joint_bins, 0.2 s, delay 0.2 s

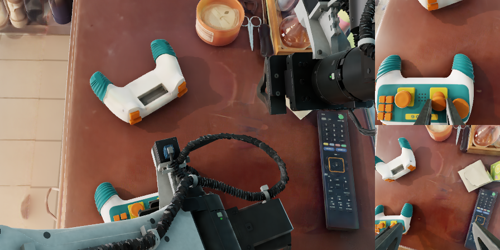R joints 2 76 73 -62 -11 -3, 302 -191 202, 40 20 -89, 15 -98 -15, 89. L joints -72 100 62 -51 -34 -85, 184 -26 63, 54 16 -83, 24 -97 -3, 19. Camera 3 0 703, 44 -8 -89, -4 -100 7

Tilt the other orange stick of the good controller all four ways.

128 128 128 128 128 128 243 132 126 131 123 136 133 102
